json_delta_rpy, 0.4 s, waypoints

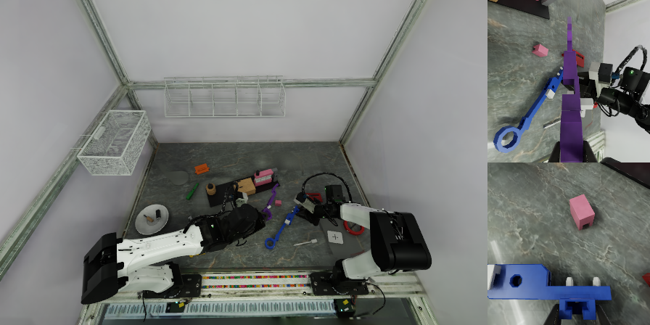R 279 -211 35, 32 60 -74, 87 -49 -2, 26. L 185 -24 199, 53 -64 -56, 8 -62 78, 16. Camera -114 58 871, 64 -2 -77, -2 -100 1

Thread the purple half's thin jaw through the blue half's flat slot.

{"right": {"position": {"x": -8.9, "y": -52.6, "z": 31.3}, "rotation": {"roll": 0.9, "pitch": -1.3, "yaw": 0.9}, "grip": 0.15}, "left": {"position": {"x": 2.9, "y": 6.4, "z": -27.7}, "rotation": {"roll": 10.3, "pitch": -8.7, "yaw": -5.2}, "grip": 0.00}}
